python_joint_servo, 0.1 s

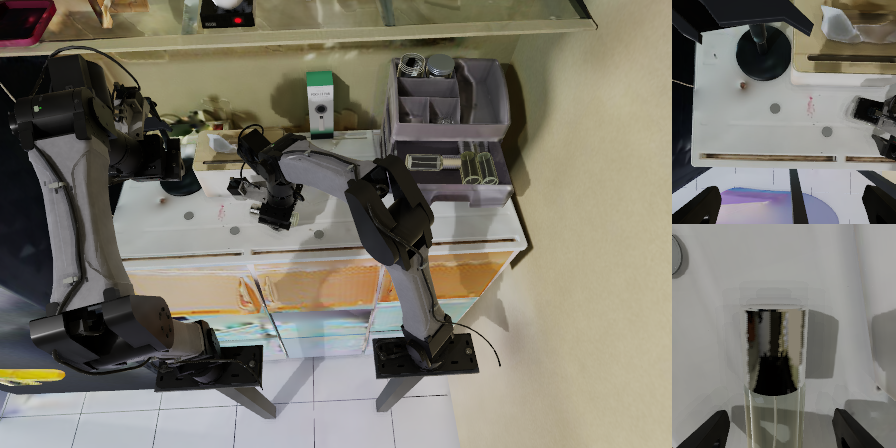R joints 43 116 93 -55 2 -31, 320 75 23, 16 13 -98, 95 -29 12, 69. L joints 14 77 99 -85 7 10, 273 269 250, 45 -1 -89, 3 -100 3, 92. Camera -178 -23 779, 52 -3 -85, -6 -100 0
right.servo_j([0.748, 2.021, 1.624, -0.957, 0.029, -0.541])
right.gripper.move(0.069)
left.servo_j([0.236, 1.348, 1.726, -1.488, 0.124, 0.177])
left.gripper.move(0.092)

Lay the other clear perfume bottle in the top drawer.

right.servo_j([0.748, 2.026, 1.614, -0.945, 0.029, -0.521])
right.gripper.move(0.070)
